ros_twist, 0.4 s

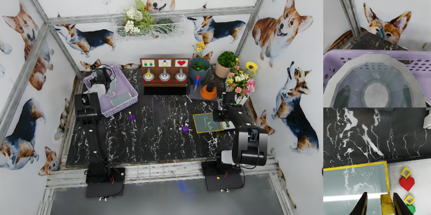R 274 -346 61, 35 -2 -94, -6 -100 0, 36. L 610 393 83, 72 44 -54, 52 -85 1, 75. Camera -197 1 977, 52 -1 -85, -6 -100 -2

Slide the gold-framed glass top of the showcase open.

right_twist: {linear: {x: 0.000, y: 0.001, z: 0.001}, angular: {x: -0.02, y: 0.01, z: -0.01}}
right_gripper: {position: 0.036}
left_twist: {linear: {x: 0.000, y: 0.000, z: 0.000}, angular: {x: 0.00, y: 0.00, z: 0.00}}
left_gripper: {position: 0.075}
